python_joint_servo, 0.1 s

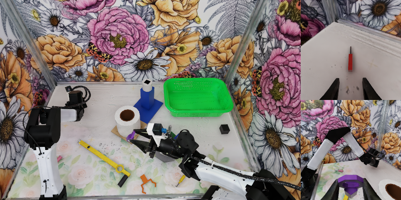R joints 44 65 25 49 -30 4, 194 0 272, 27 95 13, 96 -28 2, 37. L joints 1 127 73 20 -25 -15, 562 383 40, 76 43 -49, 49 -87 0, 37. Camera -145 -50 876, 65 -1 -76, -2 -100 0
right.servo_j([0.763, 1.133, 0.430, 0.857, -0.521, 0.063])
right.gripper.move(0.037)
left.servo_j([0.019, 2.209, 1.282, 0.357, -0.431, -0.266])
left.gripper.move(0.037)

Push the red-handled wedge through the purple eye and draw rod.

right.gripper.move(0.000)
left.servo_j([0.035, 2.273, 1.337, 0.343, -0.388, -0.236])
left.gripper.move(0.039)
